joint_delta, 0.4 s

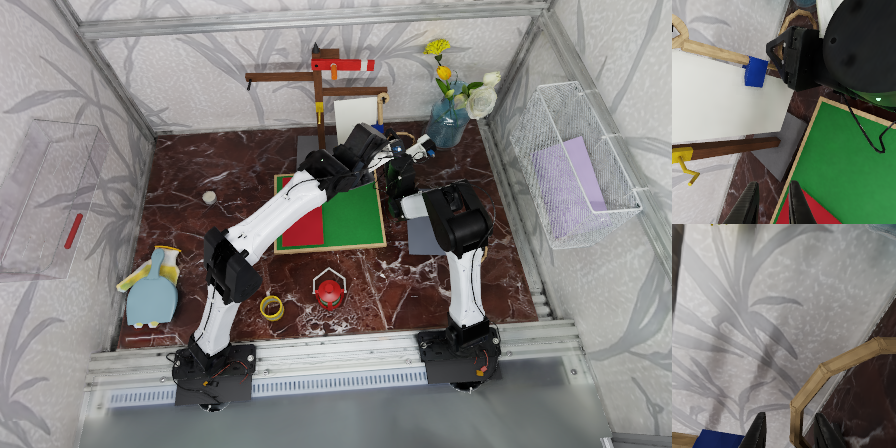R joints 17 125 64 60 20 69, 567 -196 147, 100 -5 -2, -4 -36 -93, 32. L joints -50 122 126 -50 -23 36, 412 -83 258, 71 -24 -66, -71 -33 -63, 21. Camera -135 4 987, 45 -2 -89, -7 -100 -1

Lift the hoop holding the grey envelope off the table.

R517422384497534503501 L500500500500500500499
